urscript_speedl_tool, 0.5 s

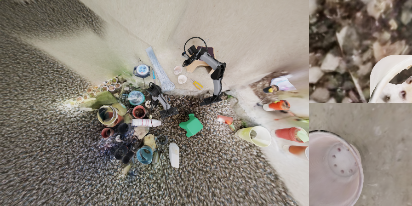R 346 934 675, -36 93 9, 74 22 64, 29. L -32 1250 254, -27 95 -17, -88 -17 45, 52. Camera 1327, 0 97 23, 100 0 0

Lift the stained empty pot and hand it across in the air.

speedl(in_tool([0.000, 0.000, 0.000, 0.00, 0.00, 0.00]), a=5) # right
rq_move(174) # right
speedl(in_tool([0.001, -0.002, 0.022, 0.01, -0.01, 0.00]), a=5) # left
rq_move(223) # left
